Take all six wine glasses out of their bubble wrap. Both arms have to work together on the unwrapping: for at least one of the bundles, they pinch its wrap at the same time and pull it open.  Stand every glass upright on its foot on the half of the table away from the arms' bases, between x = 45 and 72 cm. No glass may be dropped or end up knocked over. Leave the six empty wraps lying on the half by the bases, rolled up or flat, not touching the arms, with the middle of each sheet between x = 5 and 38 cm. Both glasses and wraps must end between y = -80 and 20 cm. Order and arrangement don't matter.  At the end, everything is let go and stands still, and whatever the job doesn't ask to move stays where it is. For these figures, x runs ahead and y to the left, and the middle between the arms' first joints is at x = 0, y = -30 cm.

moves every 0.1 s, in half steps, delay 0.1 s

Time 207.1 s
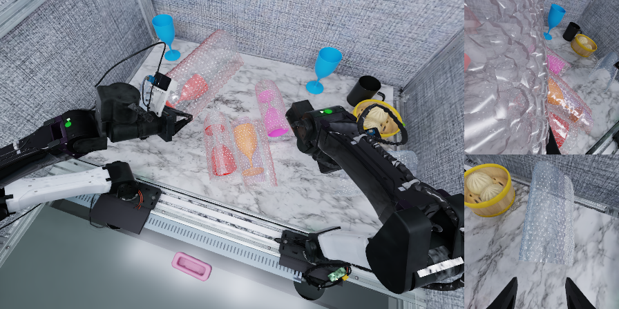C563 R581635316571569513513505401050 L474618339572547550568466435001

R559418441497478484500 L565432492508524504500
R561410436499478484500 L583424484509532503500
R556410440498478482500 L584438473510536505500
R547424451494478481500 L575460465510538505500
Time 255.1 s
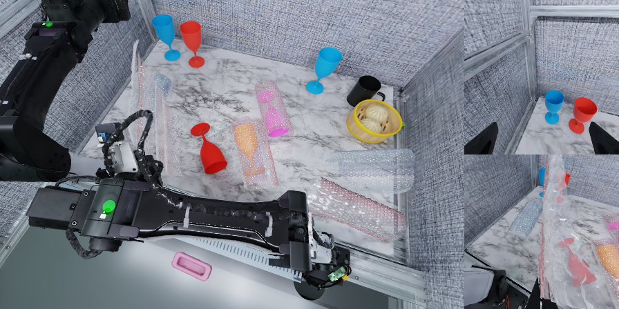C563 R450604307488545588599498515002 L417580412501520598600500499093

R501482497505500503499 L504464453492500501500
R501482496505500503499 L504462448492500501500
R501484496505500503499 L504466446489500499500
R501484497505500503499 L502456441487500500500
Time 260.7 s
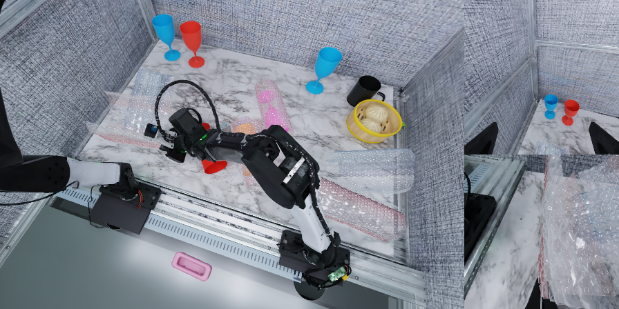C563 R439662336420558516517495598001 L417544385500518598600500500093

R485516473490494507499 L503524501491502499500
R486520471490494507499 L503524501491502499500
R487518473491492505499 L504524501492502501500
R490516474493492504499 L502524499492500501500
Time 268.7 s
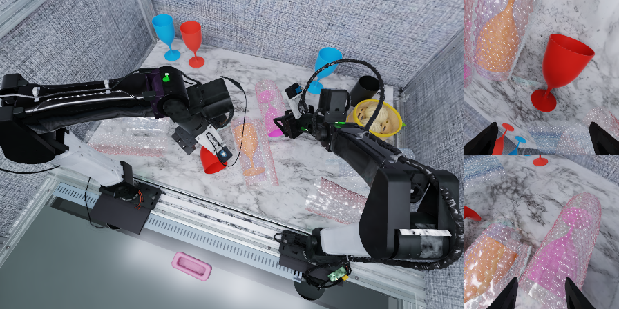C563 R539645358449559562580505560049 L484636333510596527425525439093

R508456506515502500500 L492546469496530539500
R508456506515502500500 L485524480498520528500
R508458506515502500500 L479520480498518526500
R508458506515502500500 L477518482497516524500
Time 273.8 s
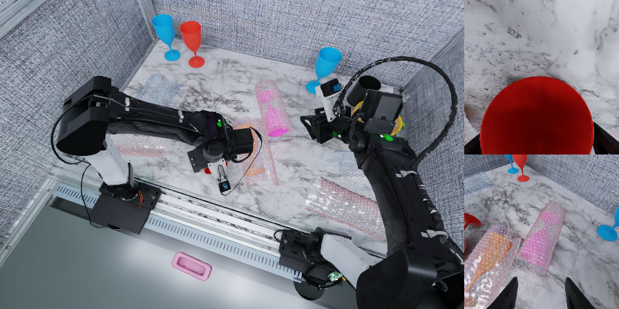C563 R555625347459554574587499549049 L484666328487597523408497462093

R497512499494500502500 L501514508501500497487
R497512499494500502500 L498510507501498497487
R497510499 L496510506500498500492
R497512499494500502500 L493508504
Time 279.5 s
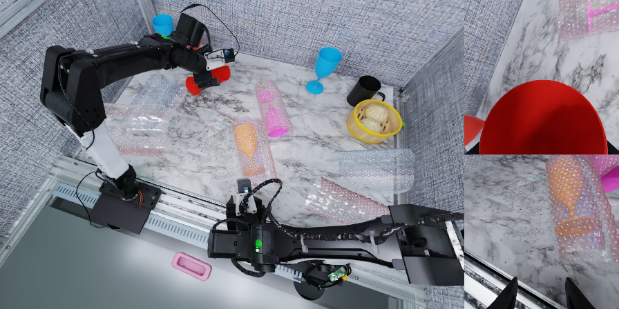C563 R507655295488559580599502513049 L488638403546574548520544413079

R511488509513502494500 L527414609516464438490
R509490508511502494500 L529412608517464436490
R509490508511502494500 L528414607517464436490
R511492507510502493500 L527414609517464436490
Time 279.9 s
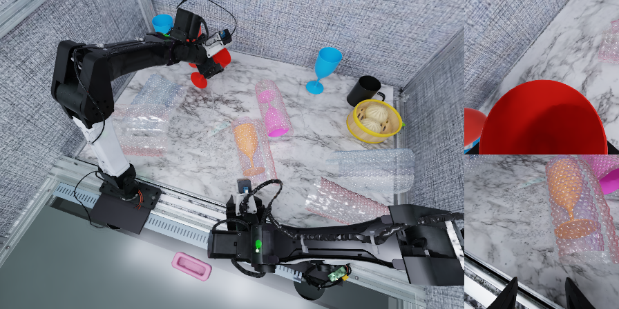C563 R507655295488558580599502513049 L488636416549564559546538420079

R511492507510502493500 L523418610518464438490
R511492507510502493500 L519420612520462437490
R511492507510502493500 L513426613520460437490
R511492507510502493500 L510430610520460439490
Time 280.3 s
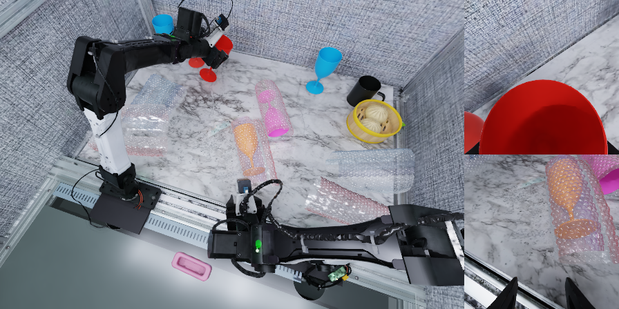C563 R507655295488558581599502513049 L490635430550554568567526430079

R508492506509502495500 L509428585520470452490
R508496504507502496500 L506428576521474455490
R505498503 L505426568522476457490
L505428568523476459490
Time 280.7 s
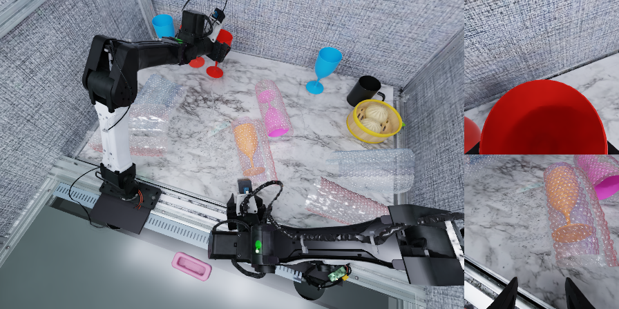C563 R508654296489555583599500513049 L491637441547546576580514442079

L503434562520478464490
L503434547520484470490
L502436539519488475490
L500436534520492477490
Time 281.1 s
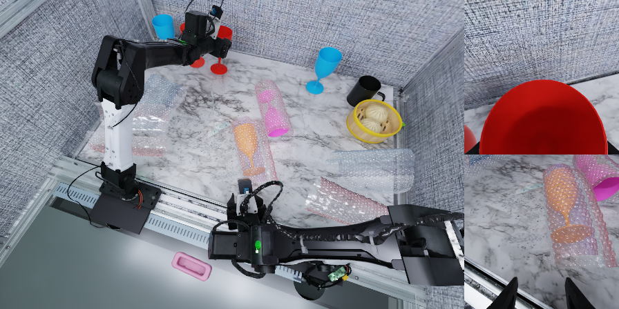C563 R508653296490555583599500512049 L491638446544541580586506450079

L502442533520492479490
L502446533520492479490
L504448532520492479490
L504448532520492479490
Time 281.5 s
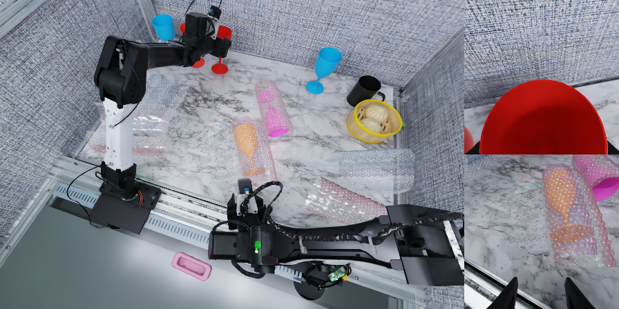C563 R508654296490555583599499512049 L490640448543540581588503452079

L503442530521494481490
L504436526522496483490
L504432524520496485490
L505432522520496485490
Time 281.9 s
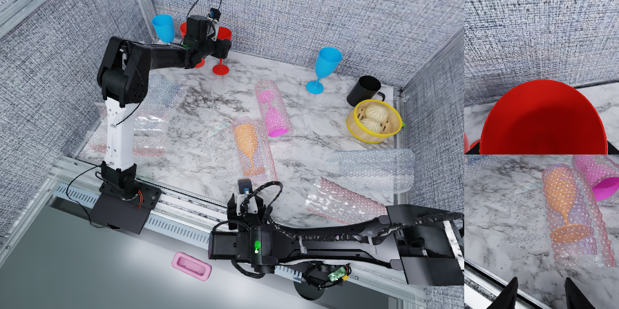C563 R508654296490555583599499512049 L490641449542539582589501454079

L505432522520498485490
L505434522520498485490
L504434520520498485490
L504434520518498486490
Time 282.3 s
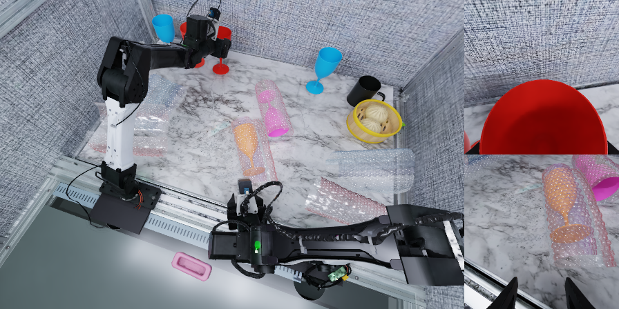C563 R508654296490555583599499512049 L490641450542538583589501454079

L504436520519498488490
L504436520519498488490
L504436520519498488490
L504436520519498488490
L504436520519498488490
L504442518517498488490
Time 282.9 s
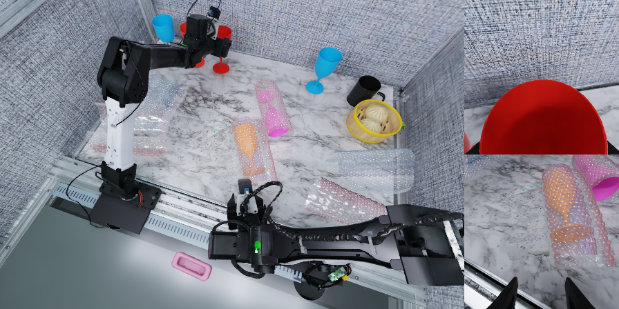C563 R508654296490555583599499512049 L491639450542536583589501455079

L502456514513498489490
L500474506508500493490
L501484502505500496490
L501488502
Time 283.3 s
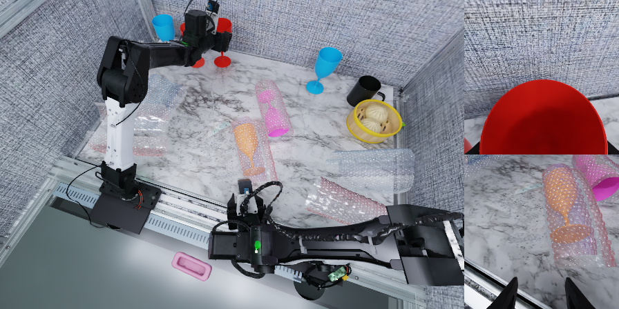C563 R508654296490555583599499512049 L491634452543530585589500455079

L501490502
L503490501
L503488501
L503490501
L503490501
L503490501
L503490501
L501490502
L503490501
L502492499
L500494500
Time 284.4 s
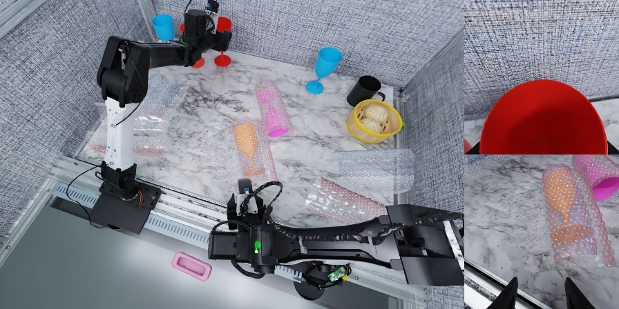C563 R508654296490555583599499512049 L491634452543529586589500455079

L500494500
R504518511500498500500 L500510500
R510538524500494500500 L500524500
R515556533499492498500 L502536499
R518564536497492499500 L499552498
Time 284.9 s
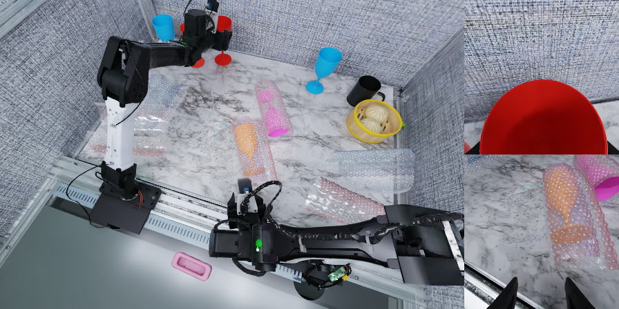C563 R509656298491554584599497513049 L491633453543527586589500455079

R495548535497490505500 L498558494
R482536535496490508500 L498558492494500502490
R476532535496492508500 L498550492
R476530535496492508500 L498544494
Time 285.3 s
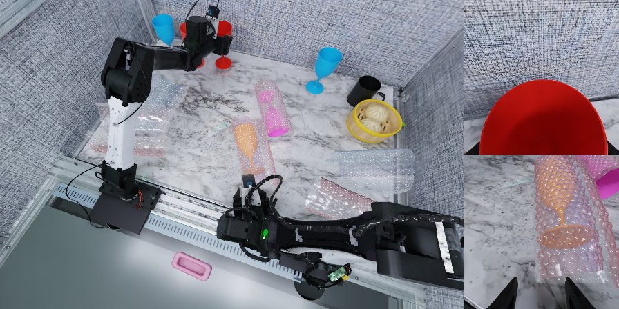C563 R512663305491554584599495513049 L491638453543527586589500455079

R479530528496492508500 L498536494
R484526522496492508500 L498530492
R485516511496492508500 L498526492496500501514
R489512506496492508500 L498524492496500501512
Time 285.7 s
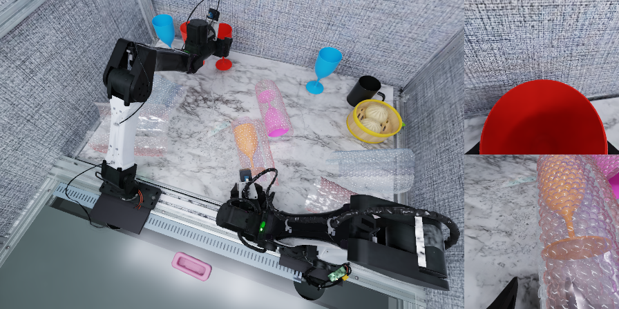C563 R510667309490554584599496514049 L491640453543527586590500455080

R492510501496494506467 L497524490494500502512
R497512499495496504467 L497530490492500502500
R501514497495496504482 L497534490490500503500
R501512497495496504500 L496534489493500504500
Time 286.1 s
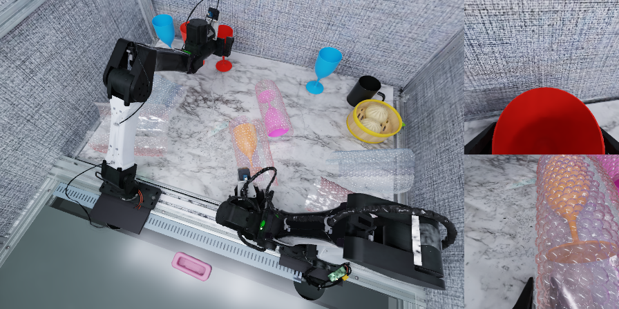C563 R509667310488553584599497516017 L491639453543525587590500455092

R501512497495496504500 L496534489491500505500
R502512499494498502500 L496534489491500505500
R504512499494498502483 L496534487491500505500
R504512499494498502483 L493532485491500505500
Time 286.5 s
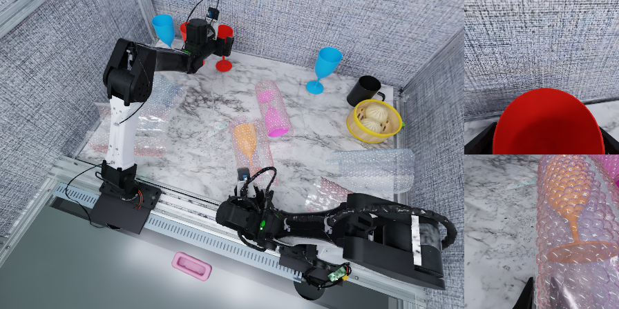C563 R509667310488553584599497516011 L491639454543525587590500456092

R503512497494498502495 L486518469491500505500
R503512497495498504500 L478502452491500505500
R503512497495498504500 L472482440493500504500
R503512497495498504500 L472442438
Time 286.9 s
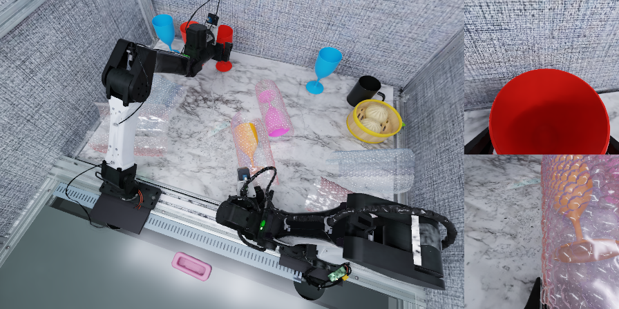C563 R509667310488553584599497516002 L490644450542529586590500456092

R492502496495498504498 L468420435
R484490495495498504498 L467422429
R477480493494498502498 L466442427
R466466492495498504498 L477470447
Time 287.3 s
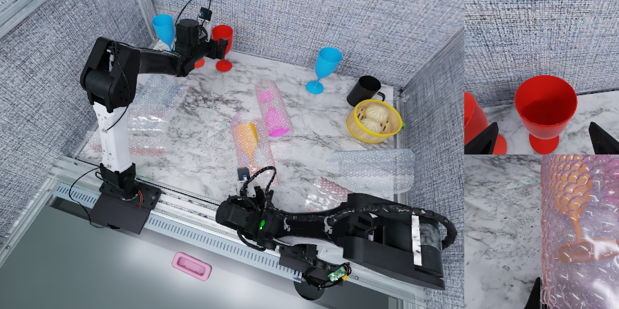C563 R508666310488553584599496516002 L485632442543526587590500456092

R457456491496498506498 L485498467493502504500
R455450489497498505498 L491518480491502505500
R458448488 L491526480489502506500
R465444488 L494526481489502506500
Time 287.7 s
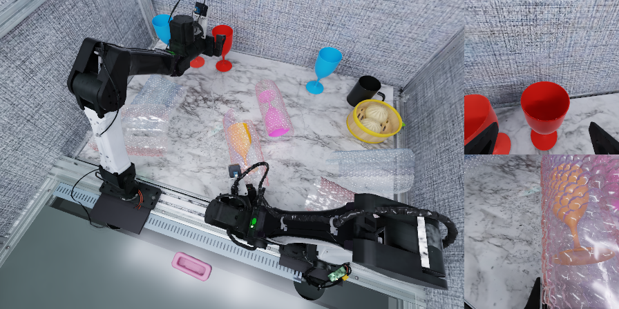C563 R501660309487554583598498517002 L484626439543523587590500456092

R470440491 L494524481491502505500
R477434495 L494522481491502505500
R480428496 L494522481491502505500
R484426497 L494520483491502505500
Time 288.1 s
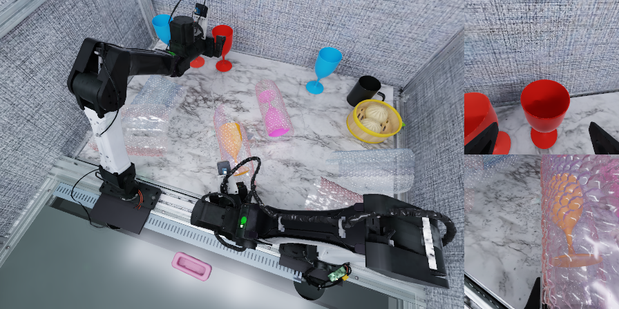C563 R495652308486556582598498518002 L484627438543524587590500456092

R484422497 L494518483491502505500
R488416495504504501498 L494518483491502505500
R491410497507504502498 L494518483491502505500
R495402497511504503498 L494518483491502505500
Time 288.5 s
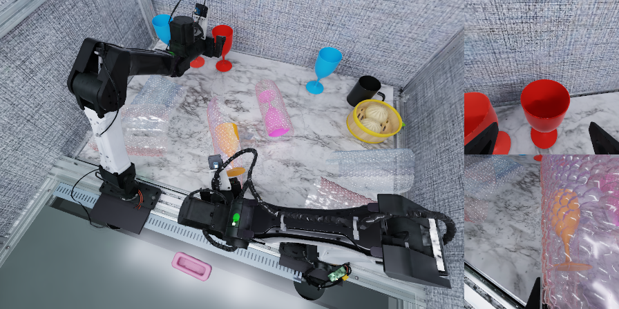C563 R490642307486556582598498518002 L484627438543524587590500456092

R499396498516504503498 L494518483491502505500
R506422500513504502498 L494514483493502504500
R507424502513504502498 L496504489
R507430502513504502498 L498496494
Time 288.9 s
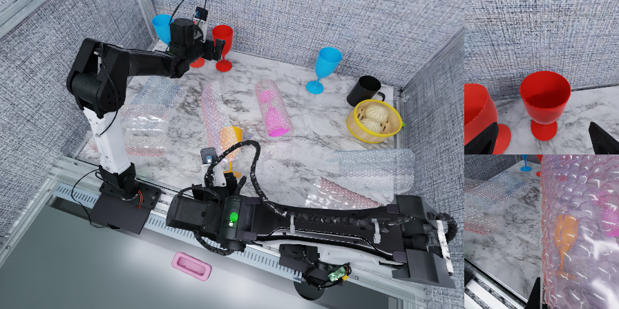C563 R488630307486552584598498518002 L483630437542528586590500456092

R502428499511502503498 L499492496
R504442499509502503498 L499492496
R506450500509502501498 L499494496
R506454500509502501498 L499492498
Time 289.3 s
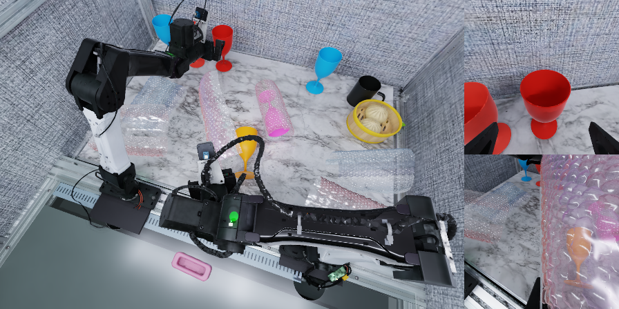C563 R487622307486548586599498517002 L483630437542529586590500456092

R504452501509500503498 L499494498
R502454499508500504498 L499492498
R504458499508500504498 L499492498
R504458499508500504498 L499492498
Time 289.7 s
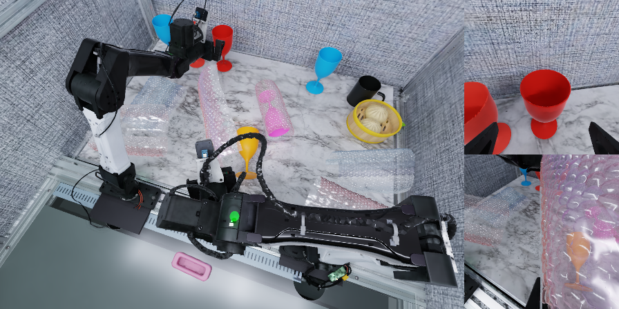C563 R487618307486546588599498517002 L483631436542529586590500456092

R504460499508500504498 L499492498
R504460501507500502498 L499492498
R504462501506500504498 L499492498
R504468501506502504498 L499494498
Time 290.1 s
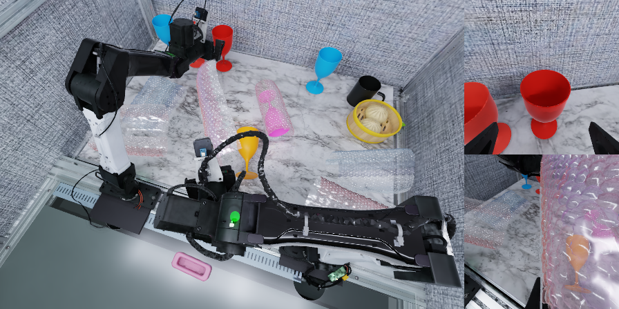C563 R487616307486545588599497517002 L483630436542529586590500456092

R506476498
R506478498
R504480499
R504480501
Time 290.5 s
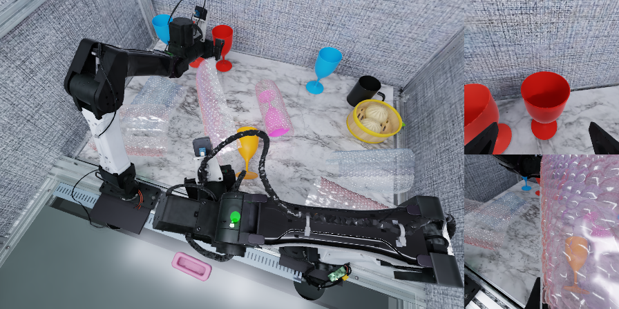C563 R487615307486544589599497517002 L483629436542528586590500456092

R503480501
R503480501
R503480501
R503480501
R503480501
R502482499
R504486499
R504490499
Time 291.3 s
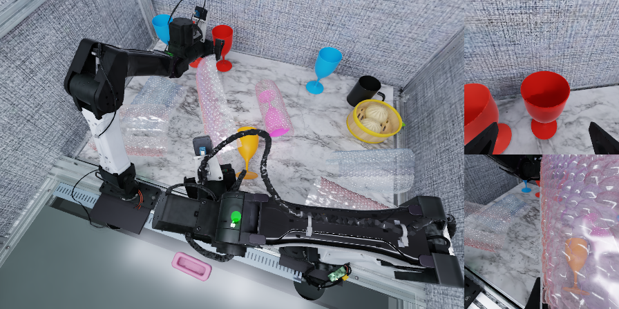C563 R487613307486543589599498516002 L483629436543528586590500456092

R504494499
R502496499
R501496497
R501496497
R502496499
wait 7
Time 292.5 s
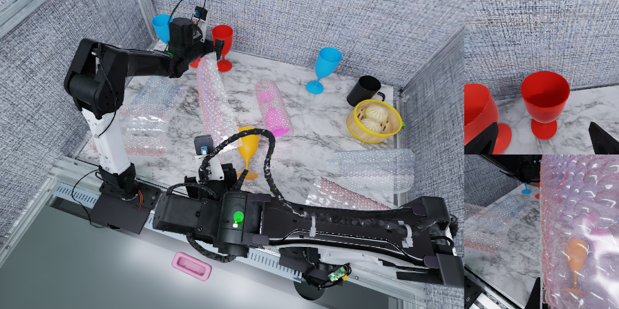C563 R487612307486542589599498516002 L483629436543528586590500456092

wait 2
R514478510
R530454520
R543434530
R557436534499500498498
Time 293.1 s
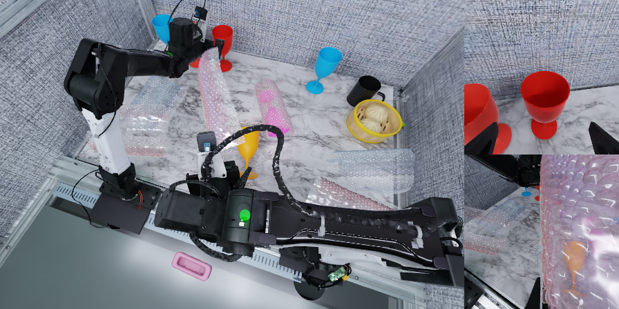C563 R489607308486541590599500516002 L483629436543528586590500456092

R563452532498498492498
R562470530494498489498
R564482530494498489498 L510506484490498501500
R566488529493496492498 L519512469480496502500
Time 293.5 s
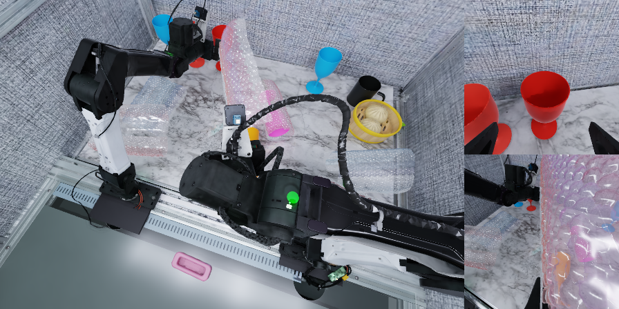C563 R501596314489539591599502511002 L483630436543528586590500456092

R569492526493496492498 L528516455470496505500
R571502525493496492498 L532510443468494504500
R567510525493496490498 L532502442466492505500
R563516526491496490498 L524498444466490505500
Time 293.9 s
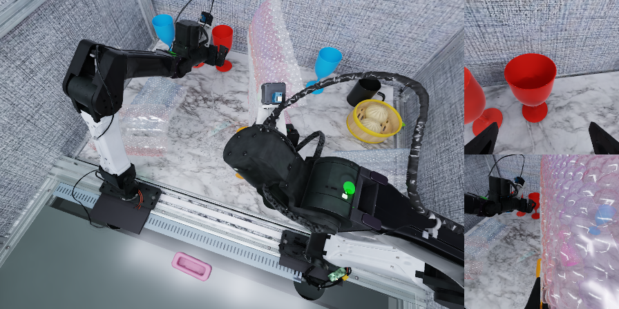C563 R516590319493538592600503506002 L487634429542541581589497455092

R559514525491494492498 L520500443466488505500
R557514526494494494498 L516506438465486507500
R555514527494492494498 L517510436465486507500
R553518527494492496498 L516510432465486507500
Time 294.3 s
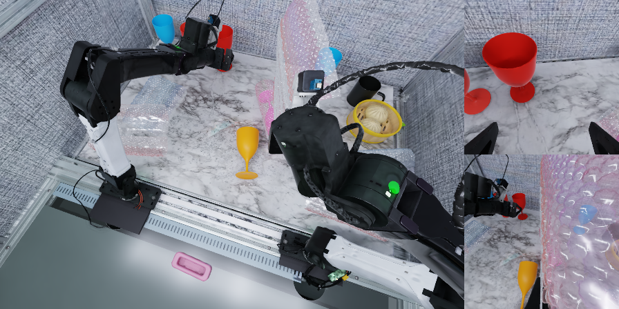C563 R532589323500540592600501500002 L492635420539555574590493457092

R552522530495490497498 L514506432465486507500
R549528528495488497498 L510506432465486507500
R545534530496488499498 L509504430465486509500
R541536531496486501498 L510506427465486509500
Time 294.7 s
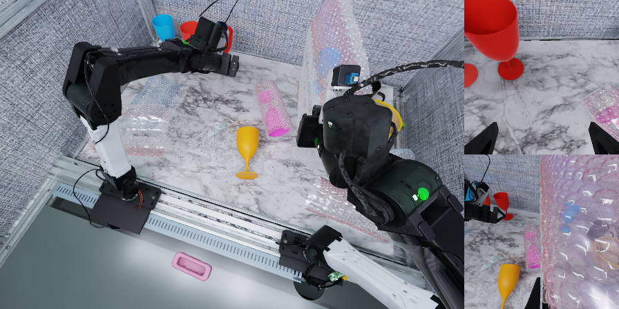C563 R547590326507541591600499493002 L496638410536568564591489461092

R540538531496484501498 L510508425463486510500
R542536533499484503498 L509510424464486512500
R540534533501482502498 L507518424462484512500
R542532533503482501498 L507528422463486514500
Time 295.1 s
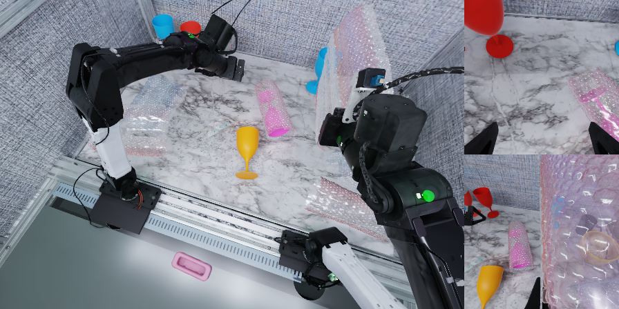C563 R561596329512545589599499487002 L500637400533578554593485465092

R514520529505480503498 L509538415457486516500
R489508525505478503498 L512546406452486520500
R469500522507476502498 L508544420457488518500
R474500519505482503498 L508544413456488518500
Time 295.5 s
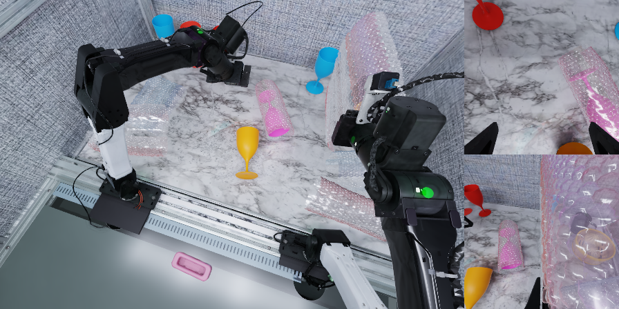C563 R568599330512545588599499487002 L504638389528586542594483471092

R480502517504486501498 L506542408453486517500
R484504516504488501498 L507536418459486517500
R484504516504488501498 L509538409457488518500
R484504516503488503498 L509538403454488519500
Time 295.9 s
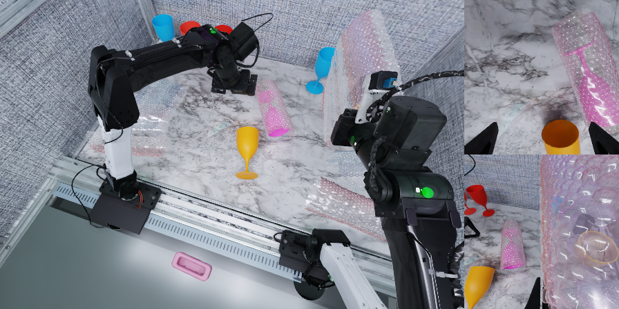C563 R567599331510545589599499490002 L507641378523593527596482478092

R484506516503488503498 L505534417459488517500
R486506515503490503498 L504534415458488520500
R486506515503490501498 L502534415458488520500
R488506514503490501498 L503530419460488519500
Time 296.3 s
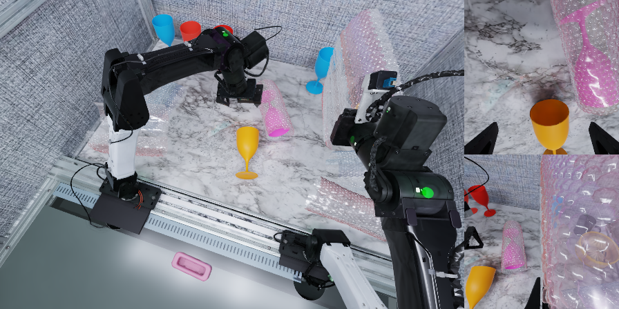C563 R567599331509544589600499491002 L511643367520597512597482483092

R488506514503490501498 L496528434468492519500
R488506514503490501498 L494526441473492519500
R488506514503490501498 L492522448474492519500
R488506514503490503498 L495522451476492518500
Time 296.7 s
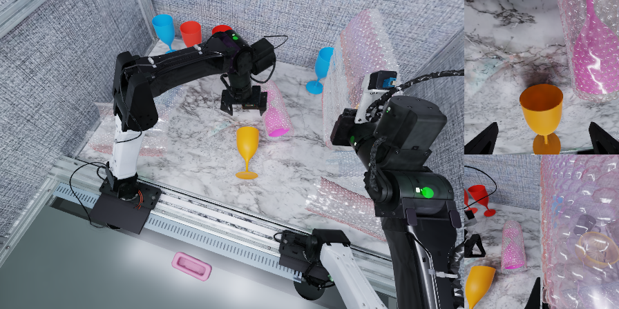C563 R567599331508544589600499491002 L513645360517599501598483488092

R488506514503492501498 L494522454478494517500
R493504511 L490522457480494517500
R494502508 L490520461480494517500
R498504507 L490520463482494516500
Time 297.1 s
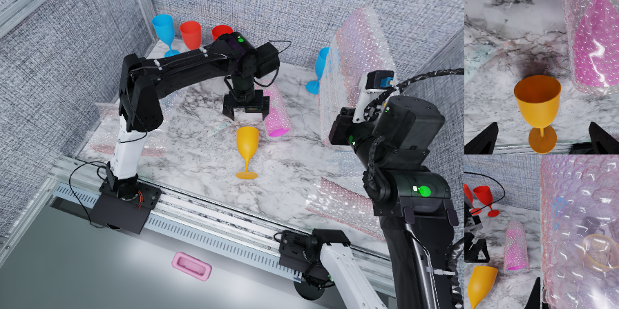C563 R565599332506543590600499494002 L514646355515599494598484490092

R497504505 L493520465482496516500
R497504505 L491520465484496516500
R496506506 L488518470486496515500
R497506505 L486518475488496514500
